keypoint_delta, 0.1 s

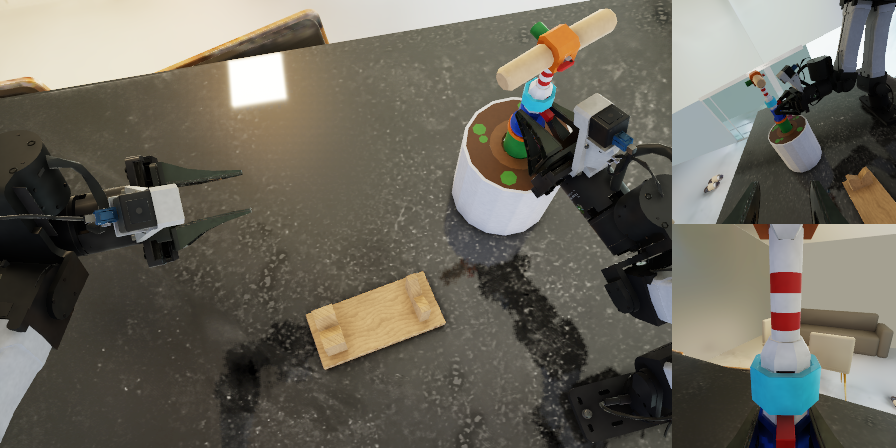R 191 610 393, -52 -15 84, 85 -3 52, 30. L -140 495 241, 97 10 23, 16 44 -88, 35. Camera 844, -8 92 38, 100 8 0

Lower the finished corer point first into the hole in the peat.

R500501499505505503497505498 L500500500501502496499499504
